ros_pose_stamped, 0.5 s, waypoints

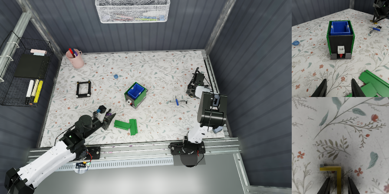R 360 -411 16, 41 -25 -88, -51 -86 1, 27. L 192 123 135, 68 -64 -35, -69 -72 -1, 37. Camera -146 -48 965, 46 -3 -89, -5 -100 0
right_pose: {position: {x: 0.3599, y: -0.4114, z: 0.0162}, orientation: {x: 0.936, y: -0.254, z: 0.236, w: 0.068}}
right_gripper: {position: 0.0271}
left_pose: {position: {x: 0.1918, y: 0.1229, z: 0.1347}, orientation: {x: 0.762, y: -0.306, z: 0.531, w: 0.209}}
left_gripper: {position: 0.0365}

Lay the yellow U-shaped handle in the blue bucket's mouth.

right_pose: {position: {x: 0.3601, y: -0.4114, z: 0.0245}, orientation: {x: 0.936, y: -0.253, z: 0.236, w: 0.068}}
right_gripper: {position: 0.0000}
left_pose: {position: {x: 0.1918, y: 0.1228, z: 0.1346}, orientation: {x: 0.762, y: -0.306, z: 0.531, w: 0.209}}
left_gripper: {position: 0.0373}
